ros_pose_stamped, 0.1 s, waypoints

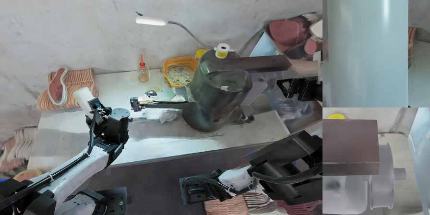R 268 -502 305, 83 -3 -56, -3 -100 1, 92. L 327 205 146, 77 59 -25, 58 -81 -13, 56. Camera 3 -3 699, 49 -9 -87, -14 -99 3
right_pose: {position: {x: 0.2682, y: -0.5016, z: 0.3046}, orientation: {x: 0.882, y: -0.013, z: 0.471, w: 0.010}}
right_gripper: {position: 0.0918}
left_pose: {position: {x: 0.3267, y: 0.2052, z: 0.1455}, orientation: {x: -0.764, y: -0.203, z: -0.566, w: 0.233}}
left_gripper: {position: 0.0565}

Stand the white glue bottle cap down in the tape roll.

right_pose: {position: {x: 0.2682, y: -0.5016, z: 0.3048}, orientation: {x: 0.882, y: -0.013, z: 0.472, w: 0.010}}
left_pose: {position: {x: 0.3184, y: 0.2043, z: 0.1246}, orientation: {x: -0.744, y: -0.240, z: -0.587, w: 0.210}}
left_gripper: {position: 0.0166}
